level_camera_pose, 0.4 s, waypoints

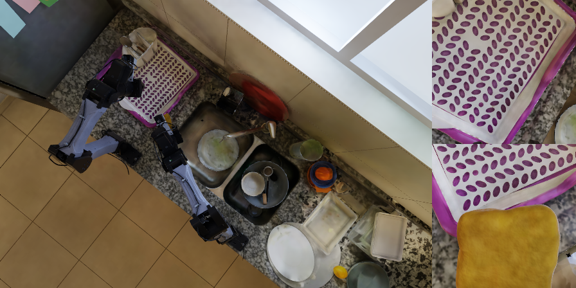R -206 1195 144, -24 78 58, 93 0 38, 49. L -301 1092 303, 23 92 33, 97 -19 -13, 31. Camera 1473, 0 100 7, 100 0 0
R448799286476578558593500538049 L425773326523592533597481487031

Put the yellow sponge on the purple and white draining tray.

R428806310463571560585500552009 L407760341520587545598486484032
